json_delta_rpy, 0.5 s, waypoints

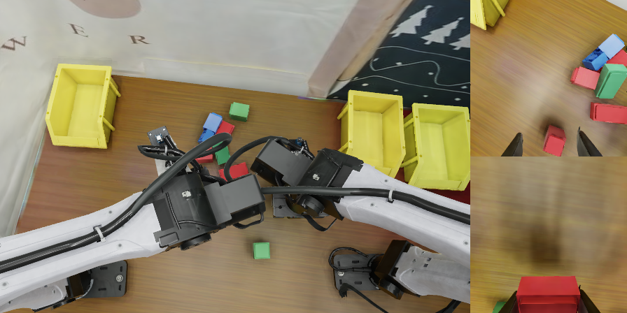R 134 -127 52, 0 1 -100, -1 -100 -1, 47. L 171 89 135, 47 21 -85, 38 -93 -2, 45. Camera 49 -2 728, 27 -2 -96, -2 -100 1

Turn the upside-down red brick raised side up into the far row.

{"right": {"position": {"x": -2.1, "y": -3.9, "z": -10.0}, "rotation": {"roll": -0.7, "pitch": -0.2, "yaw": 0.2}, "grip": 0.03}, "left": {"position": {"x": -1.9, "y": 2.0, "z": -2.0}, "rotation": {"roll": 0.2, "pitch": 0.1, "yaw": -0.1}, "grip": 0.50}}
